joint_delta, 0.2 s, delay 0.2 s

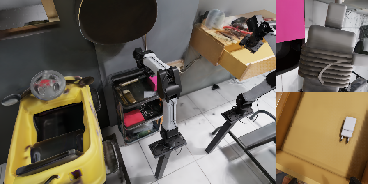R joints -13 72 97 -84 23 54, 232 -393 342, 37 -48 -80, -92 -34 -21, 59. L joints -1 105 94 -65 44 -12, 387 151 213, 17 -69 -70, 2 -71 71, 30. Camera -314 601 912, 62 -28 -73, -41 -91 0

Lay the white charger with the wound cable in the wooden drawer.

R464460512493333443506 L453423394688634331470
